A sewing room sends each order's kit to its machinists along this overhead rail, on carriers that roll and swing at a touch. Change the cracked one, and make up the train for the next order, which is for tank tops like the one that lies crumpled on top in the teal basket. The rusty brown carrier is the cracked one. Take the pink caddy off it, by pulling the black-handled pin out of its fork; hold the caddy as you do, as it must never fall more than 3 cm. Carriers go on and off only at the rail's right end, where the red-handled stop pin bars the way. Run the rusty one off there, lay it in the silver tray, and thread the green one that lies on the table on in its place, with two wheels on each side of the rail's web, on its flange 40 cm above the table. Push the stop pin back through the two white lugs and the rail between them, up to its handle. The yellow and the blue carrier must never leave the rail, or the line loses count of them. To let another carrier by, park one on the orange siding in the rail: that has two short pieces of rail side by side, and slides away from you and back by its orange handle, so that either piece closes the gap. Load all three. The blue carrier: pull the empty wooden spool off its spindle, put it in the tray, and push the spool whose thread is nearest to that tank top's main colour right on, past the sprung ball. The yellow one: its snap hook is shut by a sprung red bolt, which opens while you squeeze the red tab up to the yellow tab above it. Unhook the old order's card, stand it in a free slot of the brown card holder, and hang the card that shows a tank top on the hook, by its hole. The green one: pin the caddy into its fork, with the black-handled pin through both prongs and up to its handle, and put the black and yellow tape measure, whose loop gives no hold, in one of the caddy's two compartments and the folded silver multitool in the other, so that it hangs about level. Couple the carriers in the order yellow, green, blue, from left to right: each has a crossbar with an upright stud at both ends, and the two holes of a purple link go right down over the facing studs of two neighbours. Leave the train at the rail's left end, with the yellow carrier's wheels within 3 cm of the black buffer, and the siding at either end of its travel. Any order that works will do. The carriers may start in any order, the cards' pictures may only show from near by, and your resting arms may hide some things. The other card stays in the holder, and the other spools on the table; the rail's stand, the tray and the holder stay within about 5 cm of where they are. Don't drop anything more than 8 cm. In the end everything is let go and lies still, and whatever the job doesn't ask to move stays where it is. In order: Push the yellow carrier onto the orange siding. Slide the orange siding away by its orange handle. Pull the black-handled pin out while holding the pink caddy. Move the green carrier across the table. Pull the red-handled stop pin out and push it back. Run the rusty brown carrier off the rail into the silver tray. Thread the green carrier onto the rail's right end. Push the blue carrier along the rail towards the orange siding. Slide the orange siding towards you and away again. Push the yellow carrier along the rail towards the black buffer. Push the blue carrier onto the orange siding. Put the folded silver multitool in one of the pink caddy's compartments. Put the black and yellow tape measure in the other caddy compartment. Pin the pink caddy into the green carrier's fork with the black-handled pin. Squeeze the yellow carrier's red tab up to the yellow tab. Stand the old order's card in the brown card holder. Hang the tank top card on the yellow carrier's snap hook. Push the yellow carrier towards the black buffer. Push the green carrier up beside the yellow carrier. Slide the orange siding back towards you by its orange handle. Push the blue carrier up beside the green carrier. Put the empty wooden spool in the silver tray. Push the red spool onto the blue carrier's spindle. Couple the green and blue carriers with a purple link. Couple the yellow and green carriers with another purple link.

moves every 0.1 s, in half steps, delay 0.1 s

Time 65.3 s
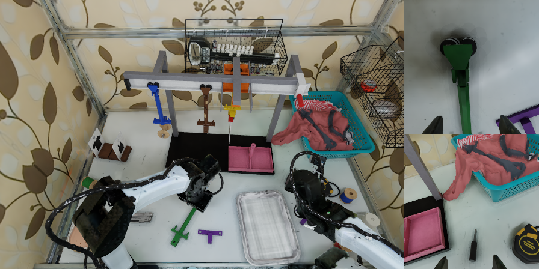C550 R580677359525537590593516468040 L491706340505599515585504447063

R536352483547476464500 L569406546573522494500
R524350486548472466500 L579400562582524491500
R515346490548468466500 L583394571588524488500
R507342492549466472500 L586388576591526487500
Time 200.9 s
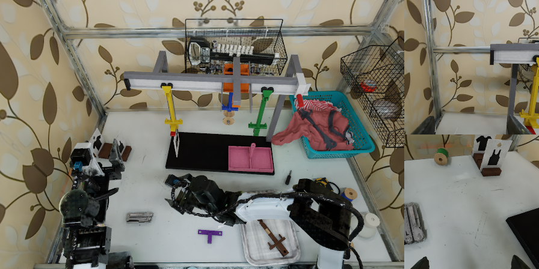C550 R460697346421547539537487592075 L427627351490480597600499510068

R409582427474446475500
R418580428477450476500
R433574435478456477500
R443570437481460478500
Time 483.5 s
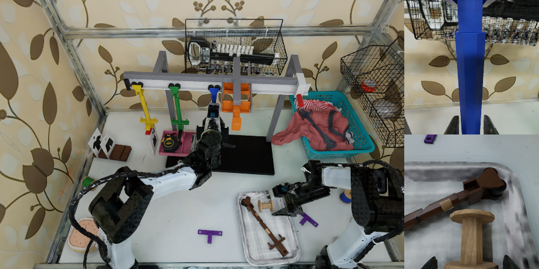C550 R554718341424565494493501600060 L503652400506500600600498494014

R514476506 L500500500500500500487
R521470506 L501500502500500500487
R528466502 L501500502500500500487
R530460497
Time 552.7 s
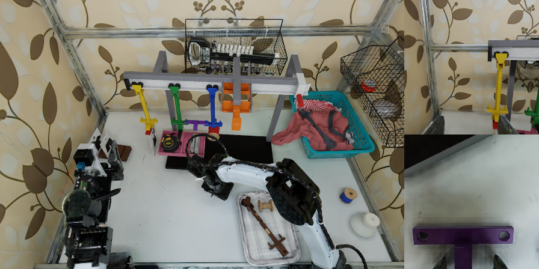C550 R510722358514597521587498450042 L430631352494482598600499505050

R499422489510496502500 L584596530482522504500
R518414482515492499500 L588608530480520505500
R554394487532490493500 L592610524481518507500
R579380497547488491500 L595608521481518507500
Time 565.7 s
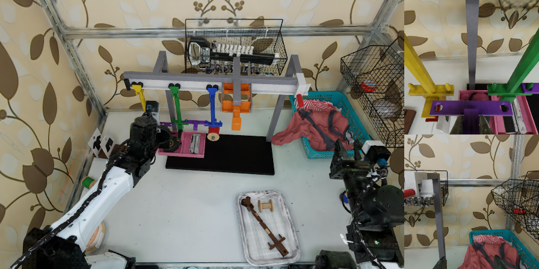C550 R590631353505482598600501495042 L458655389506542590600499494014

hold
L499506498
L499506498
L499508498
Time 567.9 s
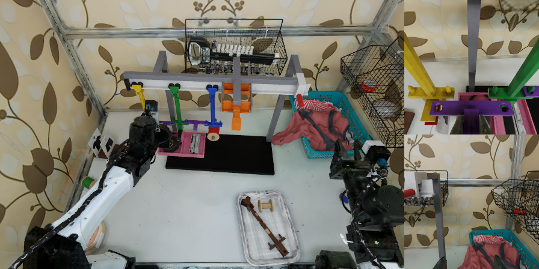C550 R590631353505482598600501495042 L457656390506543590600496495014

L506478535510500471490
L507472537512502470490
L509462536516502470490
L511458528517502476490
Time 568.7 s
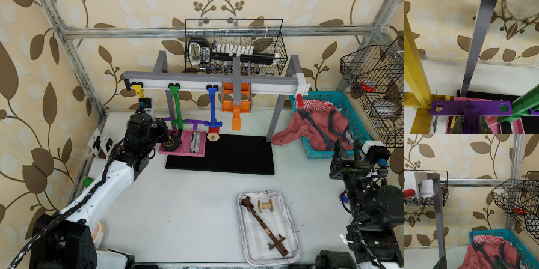C550 R590631353505482598600501495042 L457658395512541590598481496014

L505464511511502495490
L505466511511502495490
L503472507507500497490
L503480505505500497490
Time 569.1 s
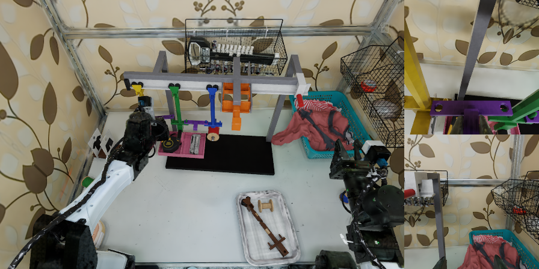C550 R590631353505482598600501495042 L457654396513537592598479495014

L501492502
hold
L499504498
L499504498
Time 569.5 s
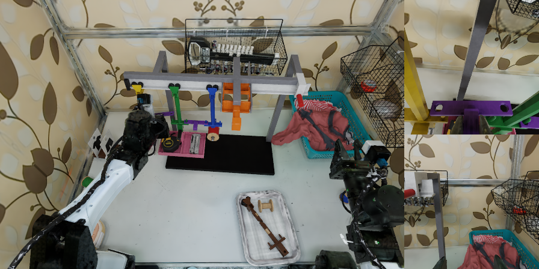C550 R590631353505482598600501495042 L457653397513536592597478494014

L499504498
L499504498
L499504498
L499504498
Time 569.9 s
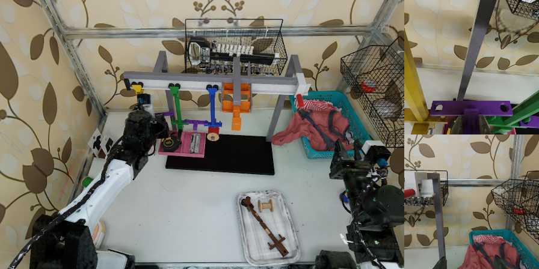C550 R590631353505482598600501495042 L457653397513536592597478494014

hold
L499504498
hold
L499504498
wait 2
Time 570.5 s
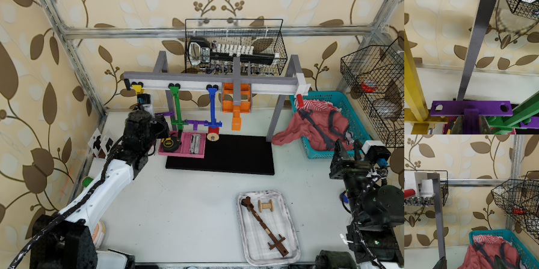C550 R590631353505482598600501495042 L457653397513536592597478494014

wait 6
L499510498
L499516498498500501490
L498522496
L500526496496500502490
L501524497
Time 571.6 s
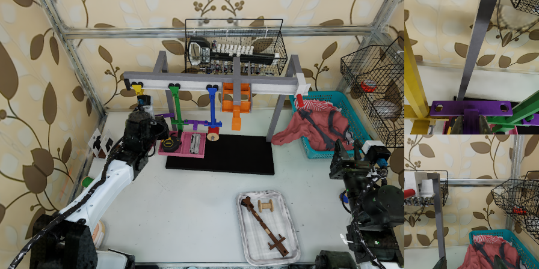C550 R590631353505482598600501495042 L457655396513537592598478495014

L500522500
L502526499
L502530499
L499528498
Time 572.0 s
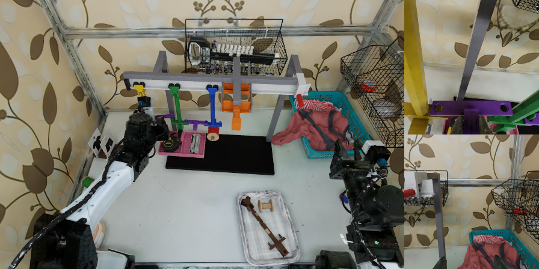C550 R590631353505482598600501495042 L457655397513536593597478494014

L496524497
L496520497497500504490
L496516497
L497514499
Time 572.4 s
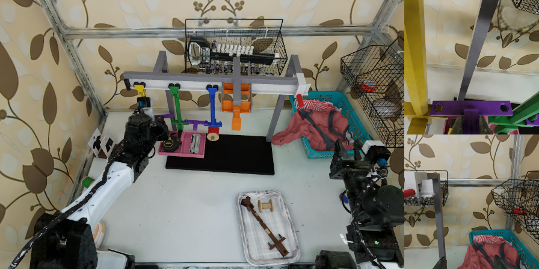C550 R590631353505482598600501495042 L457655397513535593597478495014

L498512501498500501490
L498512501
L500510500
L500512500
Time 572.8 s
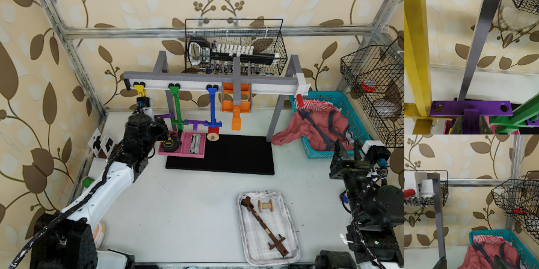C550 R590631353505482598600501495042 L457655397513535593597478495014

L500512500
L500512500
L500512500
L500510500
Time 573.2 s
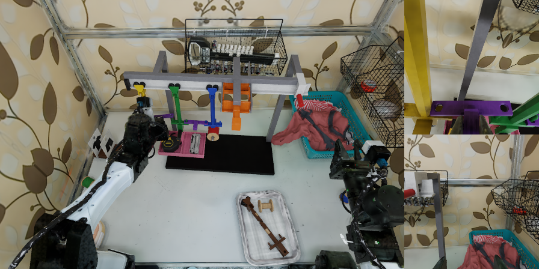C550 R590631353505482598600501495042 L457655397513535593597478495014

L500510500
L500510500
L500510500
L500510500
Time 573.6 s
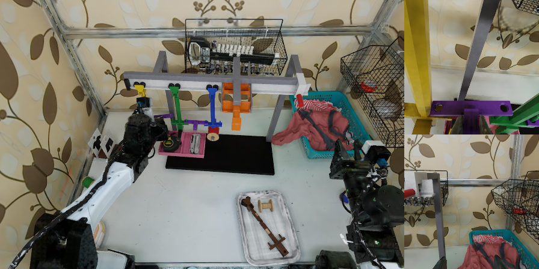C550 R590631353505482598600501495042 L456655397513534593597478495014

L500510500
L500508500
L502508499
L499508498
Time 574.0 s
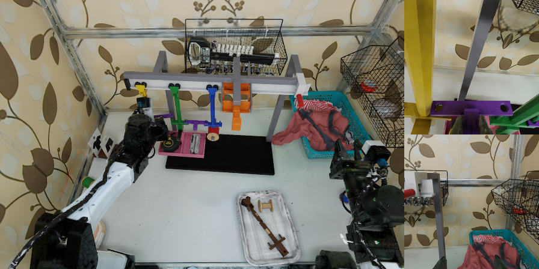C550 R590631353505482598600501495042 L456656397513534593597478495014

L499508498
L501508497
L501508497
L499506498
L499506498
L501506497
L499506498
L499506498
L499506498
L499506498
L499506498
L501506497
L501506497
L499506498
L499506498
L502506499497500504490
L504508498498500505490
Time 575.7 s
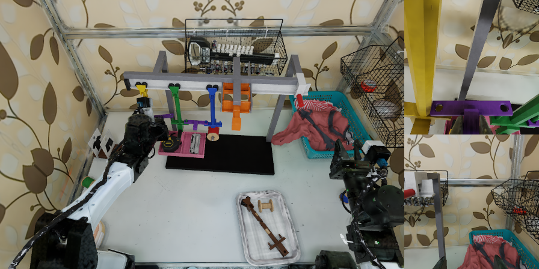C550 R590631353505482598600501495042 L456656397513534593597478494014

L504510498498500510490
L502514499497500512490
L500516500498498514490
L503516501499498516490
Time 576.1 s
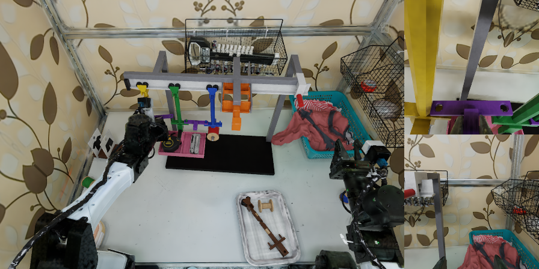C550 R590631353505482598600501495042 L456656397512535593598482494014

L504518500498498519490
L504520500498500519490
L503524501499500521490
L503528501498498523490
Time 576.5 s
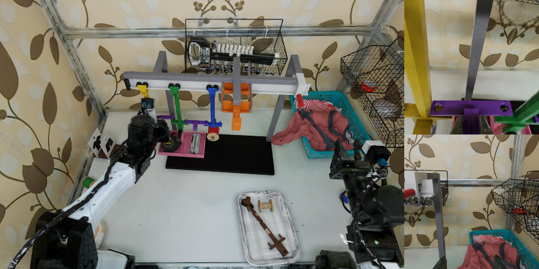C550 R590631353505482598600501495042 L456657397509535593599490494014

L503528501498498519490
L504528500497498517490
L502526499495500509490
L501524497494500505490
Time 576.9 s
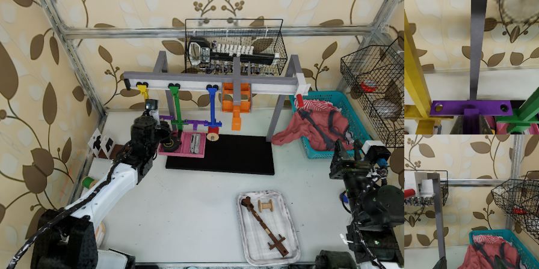C550 R590631353505482598600501495042 L457657397506533594600498494014

L501522497492500502490
L502522499492500502490
L502522499494500501490
L501522497494500501490
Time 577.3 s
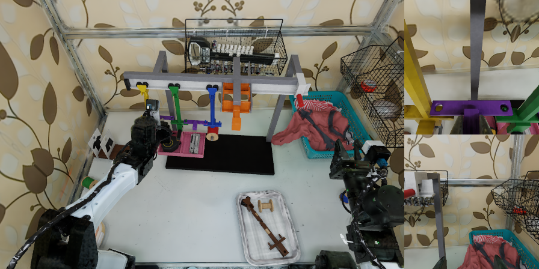C550 R590631353505482598600501495042 L457657397506533594600499494014

L501522497494500501490
L501522497492500502490
L501522497492500502490
L501520497492500502490
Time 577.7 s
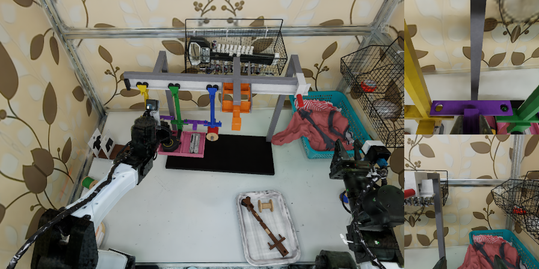C550 R590631353505482598600501495042 L457657397506533594600499494014

L501522497492500502490
L503522496492500502490
L503514496492500502490
L503508496492500502490
L503500496494500501490
L503490496
L501484497
L501478497
L503472496
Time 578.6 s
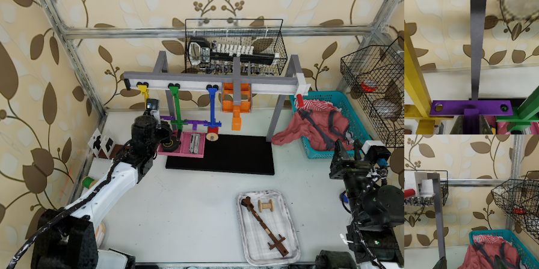C550 R590631353505482598600501495042 L457657397506536593600499494014

L503464496
L502460499
L502454499
L503452501507500497490
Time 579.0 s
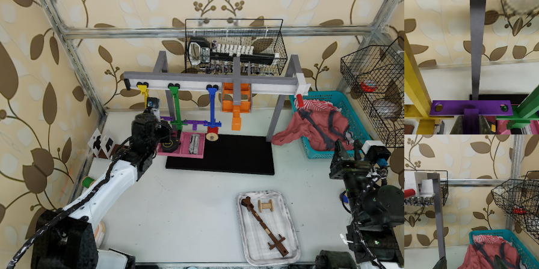C550 R590631353505482598600501495042 L457657396505540592600500494014

L503450501509500496490
L504452503511500495490
L504454503511500495490
L503466496511500495490
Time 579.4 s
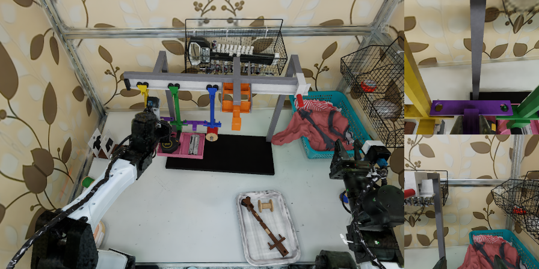C550 R590631353505482598600501495042 L456657396505541591600501494014

L501478488509500496490
L500480478508500494490
L500480469508500494490
L499480467506498495490
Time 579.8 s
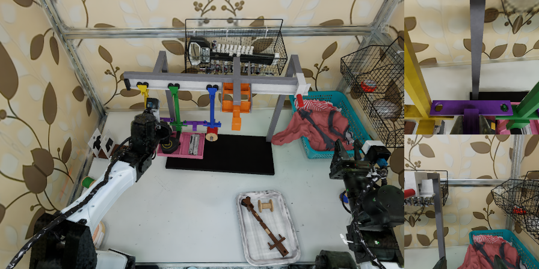C550 R590631353505482598600501495042 L456657394505540592600500494014

L499482467505498496490
L499484471505498496490
L499484476
L499478485505500496490
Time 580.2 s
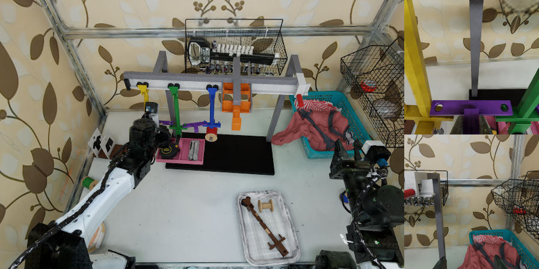C550 R590631353505482598600501495042 L457657391506539592600499494014

L500472491506500499490
L499464494509500500490
L499454498514500497490
L501454497514500497490
